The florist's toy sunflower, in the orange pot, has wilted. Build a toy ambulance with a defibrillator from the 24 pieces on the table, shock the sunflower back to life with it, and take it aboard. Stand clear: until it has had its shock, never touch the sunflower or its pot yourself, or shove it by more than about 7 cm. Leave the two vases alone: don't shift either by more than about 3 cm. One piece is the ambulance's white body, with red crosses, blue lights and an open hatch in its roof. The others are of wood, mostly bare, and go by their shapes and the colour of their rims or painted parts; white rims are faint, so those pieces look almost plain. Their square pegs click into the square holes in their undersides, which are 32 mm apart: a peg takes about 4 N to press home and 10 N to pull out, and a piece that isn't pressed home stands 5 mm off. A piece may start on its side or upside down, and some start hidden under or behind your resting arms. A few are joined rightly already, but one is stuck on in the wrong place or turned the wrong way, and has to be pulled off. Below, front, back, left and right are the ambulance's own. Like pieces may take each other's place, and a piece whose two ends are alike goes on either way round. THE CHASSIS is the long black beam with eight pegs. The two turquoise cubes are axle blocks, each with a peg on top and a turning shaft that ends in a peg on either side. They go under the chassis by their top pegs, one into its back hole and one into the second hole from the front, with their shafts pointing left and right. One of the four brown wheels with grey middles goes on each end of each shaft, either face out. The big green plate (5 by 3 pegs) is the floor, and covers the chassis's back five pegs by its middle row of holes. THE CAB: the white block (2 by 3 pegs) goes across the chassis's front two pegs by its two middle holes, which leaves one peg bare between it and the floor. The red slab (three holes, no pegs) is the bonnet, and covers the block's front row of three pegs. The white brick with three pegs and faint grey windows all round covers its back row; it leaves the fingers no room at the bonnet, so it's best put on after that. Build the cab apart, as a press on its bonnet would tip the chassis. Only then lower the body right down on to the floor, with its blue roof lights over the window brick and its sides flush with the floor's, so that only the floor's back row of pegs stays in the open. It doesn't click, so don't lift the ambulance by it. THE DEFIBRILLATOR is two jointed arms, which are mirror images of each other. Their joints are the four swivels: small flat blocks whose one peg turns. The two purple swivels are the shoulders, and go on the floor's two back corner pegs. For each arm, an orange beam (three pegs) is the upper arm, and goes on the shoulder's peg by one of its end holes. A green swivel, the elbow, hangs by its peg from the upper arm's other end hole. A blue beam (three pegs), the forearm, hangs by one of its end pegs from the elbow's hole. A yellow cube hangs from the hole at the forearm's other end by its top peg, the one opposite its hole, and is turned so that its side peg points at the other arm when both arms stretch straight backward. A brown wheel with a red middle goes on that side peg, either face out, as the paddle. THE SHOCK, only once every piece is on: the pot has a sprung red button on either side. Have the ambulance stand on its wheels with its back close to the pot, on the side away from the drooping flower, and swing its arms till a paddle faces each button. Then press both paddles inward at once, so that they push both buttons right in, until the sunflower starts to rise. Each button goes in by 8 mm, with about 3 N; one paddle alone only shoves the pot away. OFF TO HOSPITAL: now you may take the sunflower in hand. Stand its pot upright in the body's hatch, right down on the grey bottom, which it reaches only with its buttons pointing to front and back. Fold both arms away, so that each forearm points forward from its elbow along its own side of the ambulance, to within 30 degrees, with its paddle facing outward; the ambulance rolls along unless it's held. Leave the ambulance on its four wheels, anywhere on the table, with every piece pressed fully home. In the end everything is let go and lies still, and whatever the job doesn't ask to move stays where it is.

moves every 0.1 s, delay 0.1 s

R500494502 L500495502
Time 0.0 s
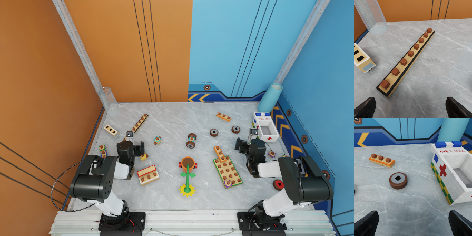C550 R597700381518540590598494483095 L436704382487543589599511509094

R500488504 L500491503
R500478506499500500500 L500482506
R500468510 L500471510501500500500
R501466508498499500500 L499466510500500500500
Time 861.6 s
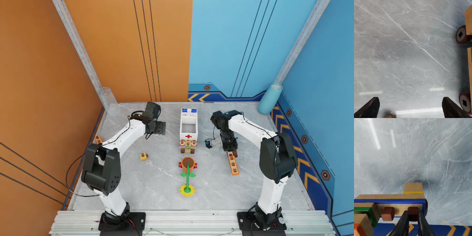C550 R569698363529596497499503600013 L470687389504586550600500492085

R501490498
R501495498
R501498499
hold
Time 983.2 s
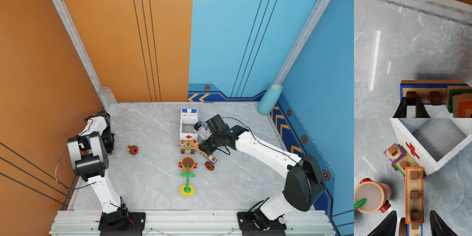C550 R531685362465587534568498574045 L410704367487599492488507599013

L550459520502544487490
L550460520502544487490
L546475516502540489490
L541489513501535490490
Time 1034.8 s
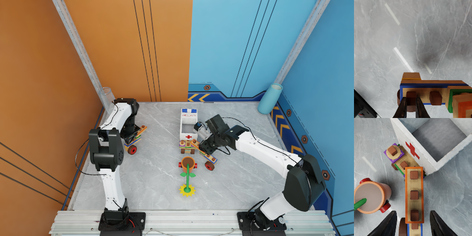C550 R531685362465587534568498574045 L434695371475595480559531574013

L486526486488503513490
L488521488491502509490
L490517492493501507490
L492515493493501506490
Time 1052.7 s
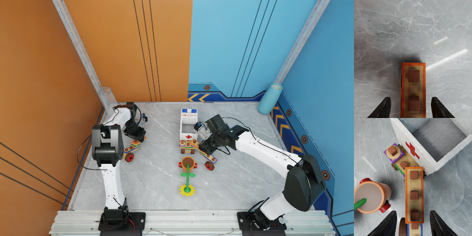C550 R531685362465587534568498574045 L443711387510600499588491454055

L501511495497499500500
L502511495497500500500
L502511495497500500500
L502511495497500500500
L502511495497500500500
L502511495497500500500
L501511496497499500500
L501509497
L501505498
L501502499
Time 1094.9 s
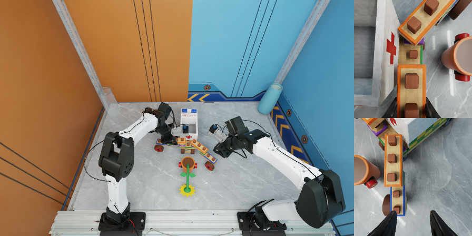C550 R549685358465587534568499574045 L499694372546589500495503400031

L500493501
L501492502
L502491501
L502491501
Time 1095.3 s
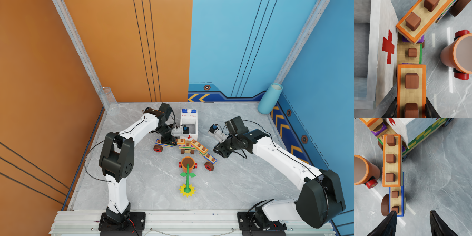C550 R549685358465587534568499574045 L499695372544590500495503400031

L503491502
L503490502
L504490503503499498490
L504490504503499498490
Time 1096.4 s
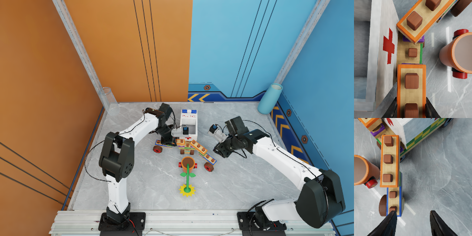C550 R549685358465587534568499574045 L498695371543590500496502400031

L504490504503500498490
L504490504503500498490
L504490504503500498490
L504490504503500498490
L504490504503500498490
L503490504503501498490
L503490504503501498490
L503490504503501498490
L504491504503501498490
L504491504503501498490
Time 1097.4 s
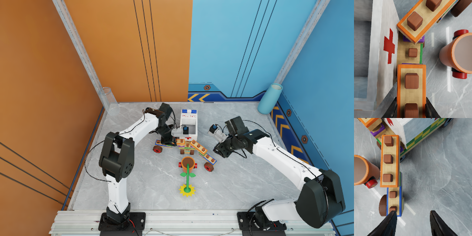C550 R549685358465587534568499574045 L498694371543590500496502400031

L503492503503501498490
L503493503503501497490
L503494502503501497490
L504494502503501497490
L499507500501501500490
L494519497498502502490
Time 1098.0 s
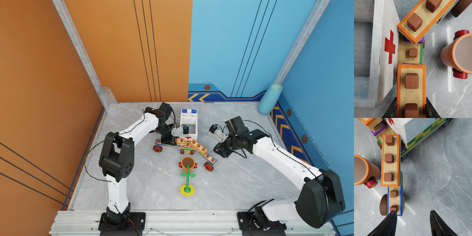C550 R549685358465587534568499574045 L498694372543590501496503400031

L490524494497502505490
L487528490494501507490
L484530488493500509490
L480535485491500511490
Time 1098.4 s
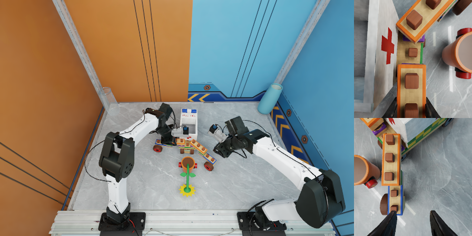C550 R549685358465587534568499574045 L498695372543590502495504400031

L477539483489500513490
L474542480488500515490
L475541481488500515490
L475541481488500515490
L480534485490500511490
L485527488492500508490
L489521491494501505490
L494515494496501503490
L497508496498501500490
L500502498499502498490
L500503498
L500503498
L500503498
L500503498
L500503498
L500503498
L500503498
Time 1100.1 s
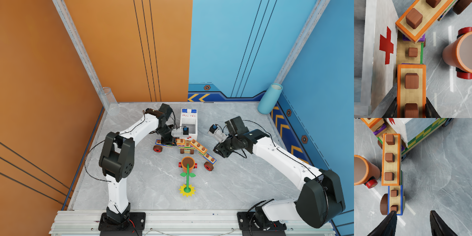C550 R549685358465587534568499574046 L498696372543590502495504400031

L500503498
L500503498
L500503498
L500504498
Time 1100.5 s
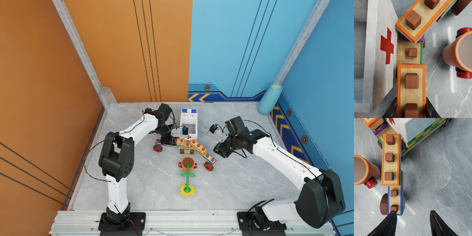C550 R549685358465587534568499574046 L498695373545589501494504400031

L500504498
L500505498
L500505498
L500505498
L500505498
L500505498
L500504498
L500504498
L500504498
L500504498
L500504498
L500504498
L499504498
L499504499
L499503499
L499503499
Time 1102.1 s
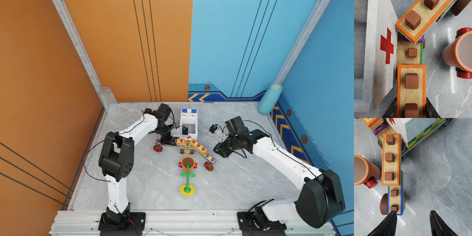C550 R549685358465587534568499574046 L498696373545589501493505400031

L496508498498499503490
L494513496497499505490
L490518494495499507490
L487522492494498510490
L483527490492498512490
L480532487491498514490
L476536485490498516490
L474541482488498518490
L473542482488498515490
L473543482488498512490
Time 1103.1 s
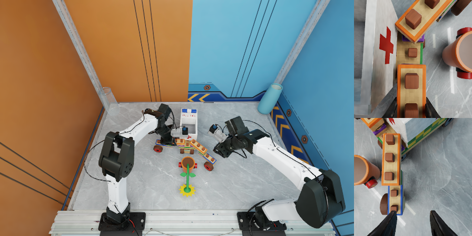C550 R549685358465587534568499574046 L498696373546589501494504400031

L475542483487498513490
L475540483487499515490
L476537484487500518490
L477535485486500520490
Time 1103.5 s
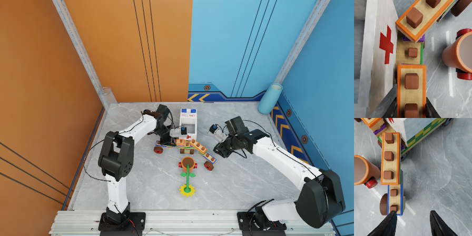C550 R549685358465587534568499574046 L498697373548588499495502400031

L477534484488500523490
L476532485491501526490
L476533484494501525490
L475534483494500523490
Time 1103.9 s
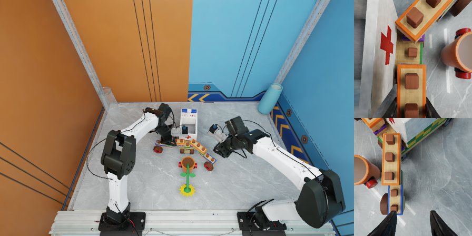C550 R549685358465587534568499574046 L498697373544590497494500400031

L474535482495499520490
L474535481495499520490
L474537481496499517490
L473539480495500515490
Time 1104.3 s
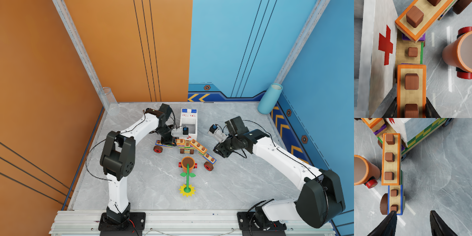C550 R549685358465587534568499574046 L498697373543590500495503400031

L473540480493500514490
L474540481490499513490
L474538483487500516490
L475536484486500519490
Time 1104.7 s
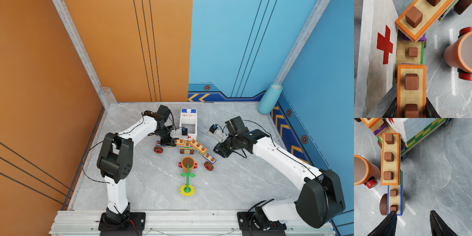C550 R549685358465587534568499574046 L498697372547588503496506400031

L481529487489501516490
L485522490493501512490
L489516493496501509490
L494510496498501506490
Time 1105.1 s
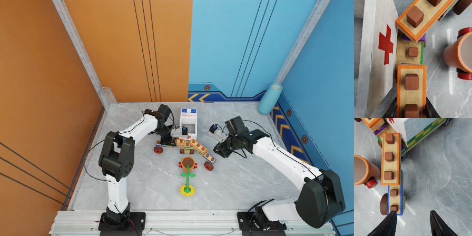C550 R549685358465587534568499574046 L498697373546589501496503400031

L498503498500502503490
L501497501501502501490
L500497501
L500498500
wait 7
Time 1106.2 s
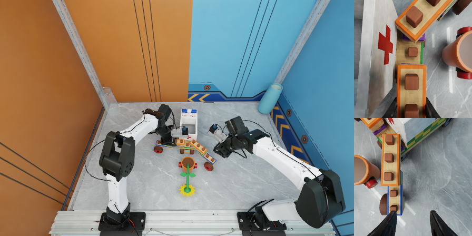C550 R549685358465587534568499574046 L498697372545589500494503400031

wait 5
L500499502
L500499502
hold
hold
L500499502
hold
hold
hold
hold
L500499499501496500490
L501499498500491500490
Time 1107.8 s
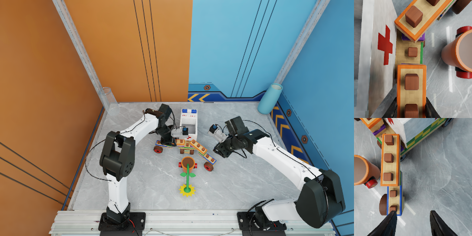C550 R549685358465587534568499574046 L498697372544590500494503400031

L500499497500486500490
L500499494501483500490
L500499493501480500490
L500499494501479499490
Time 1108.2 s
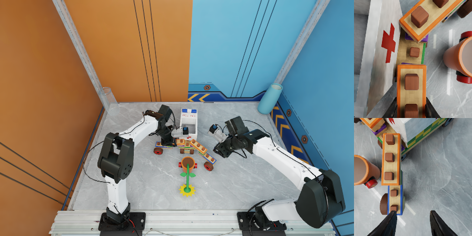C550 R549685358465587534568499574046 L498697372543590505505503400031

L501500494500477499490
L501500494501477499490
L501500494501476499490
L502500495501476499490
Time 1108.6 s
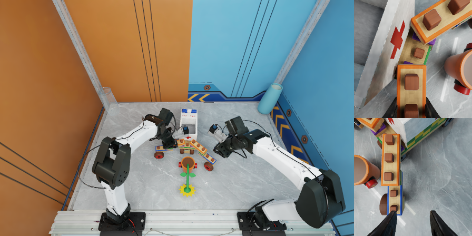C550 R549685358465587534568499574046 L498697370541590513525503403031

L502500495501477499490
L502500495501478499490
L502500496501480499490
L502500496501481499490
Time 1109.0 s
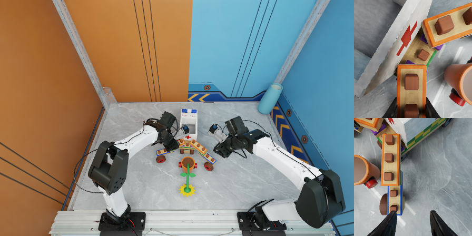C550 R549685358465587534568499574046 L499697369537590522544503410031

L501500498501486498490
L500500498502491498490
L500500498502495498490
L500500499502497499490
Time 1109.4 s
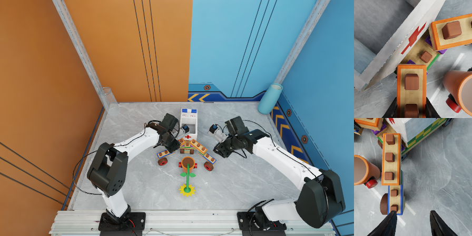C550 R549685358465587534568499574046 L499697368534590525554503416031

hold
hold
hold
hold
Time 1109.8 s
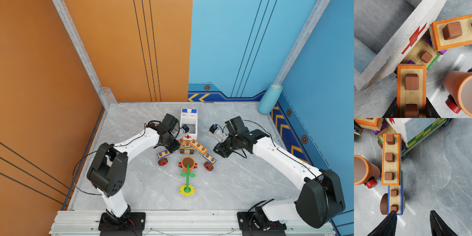C550 R549685358465587534568499574046 L499697368534590526555503417031

hold
hold
hold
hold
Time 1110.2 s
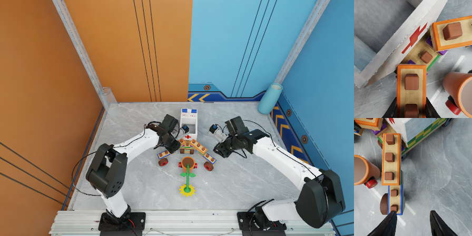C550 R549685358465587534568499574046 L499697368535590528556504417031

hold
L500499499500500500515
L500499499500500500515
L500499499500500500514
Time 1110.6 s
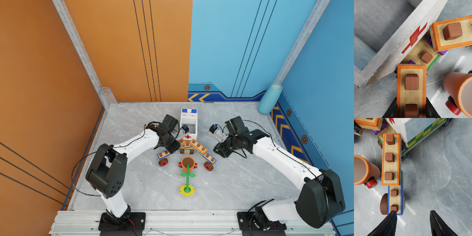C550 R549685358465587534568499574046 L499697368534590528556504418038

L501498500
L501497501
L501497501
L497489498
L494481495
L490472492
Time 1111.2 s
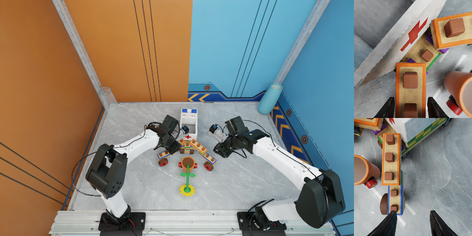C550 R549685358465587534568499574046 L499697367533590528556505418045

L489466491
L490469493
L492472496
L495480499
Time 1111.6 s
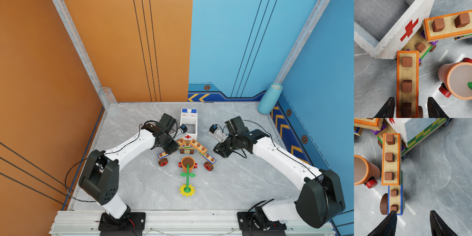C550 R549685358465587534568499574046 L496690364533590528556505418045

L497486501
L499489503
L500489504
L501488505
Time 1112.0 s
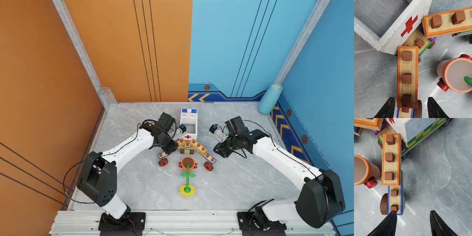C550 R549685358465587534568499574046 L495689363532591527556505418045

L501488505501501497500
L501488505501501497500
L501488505501501497500
L502488505501501497500
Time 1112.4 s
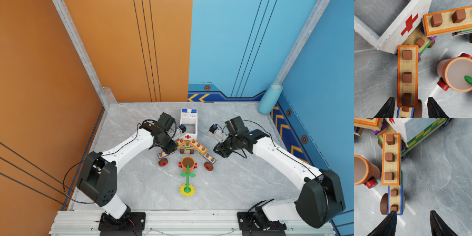C550 R549685358465587534568499574046 L495689363532591527556505417045

L503488505501501497500
L503490504501501497500
L503493502
L502493502
